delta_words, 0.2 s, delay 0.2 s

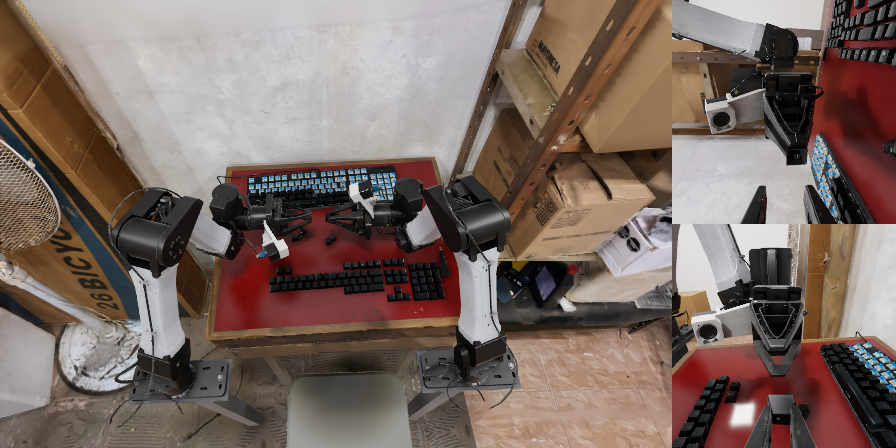R -17 746 504, -100 2 -3, -3 4 100, 14. L -80 733 499, 100 2 6, -1 100 -5, 26. Camera 853, -1 84 54, 100 1 0

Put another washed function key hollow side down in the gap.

R right 24 down 25 near 33 tipnear 8 cw 13 tipright 25 close 4 L left 56 down 5 near 14 tipnear 33 ccw 18 tipleft 2 close 1
